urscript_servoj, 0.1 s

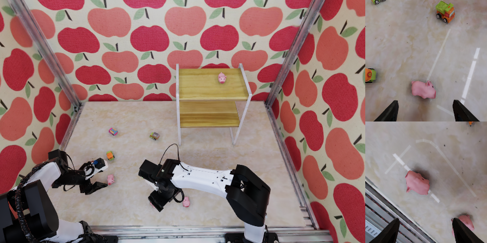R joints 63 106 78 -56 -6 17, 147 28 74, -5 13 -99, 72 -68 -13, 71. L joints 26 84 43 -47 41 90, 247 298 69, 30 -59 -75, -91 -42 -3, 72. Camera -110 -40 890, 63 -1 -78, -2 -100 0
servoj([1.1035, 1.8440, 1.3545, -0.9713, -0.1068, 0.3027]) # right
rq_move(60) # right
servoj([0.4455, 1.4602, 0.7432, -0.8225, 0.7221, 1.5707]) # left
rq_move(58) # left

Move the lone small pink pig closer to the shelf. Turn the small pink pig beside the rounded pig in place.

servoj([1.0396, 1.6259, 1.1067, -0.6885, -0.1699, 0.0967]) # right
rq_move(51) # right
servoj([0.2976, 1.3931, 0.8348, -0.9182, 0.4219, 1.3987]) # left
rq_move(57) # left
